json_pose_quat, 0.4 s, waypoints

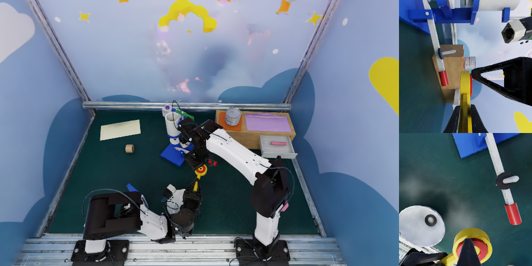R 281 -54 176, 12 9 -99, 61 -79 0, 0. L 215 -54 152, 97 -23 -1, 0 -1 100, 13. Camera -131 -47 880, 63 -2 -77, -1 -100 2
{"right": {"position": [0.281, -0.054, 0.176], "rotation": [0.024, -0.943, -0.324, -0.069], "gripper": 0.000}, "left": {"position": [0.215, -0.054, 0.152], "rotation": [0.551, 0.558, 0.438, 0.440], "gripper": 0.013}}

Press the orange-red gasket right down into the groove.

{"right": {"position": [0.281, -0.053, 0.163], "rotation": [0.026, -0.943, -0.324, -0.073]}, "left": {"position": [0.215, -0.053, 0.159], "rotation": [0.555, 0.557, 0.439, 0.436], "gripper": 0.000}}
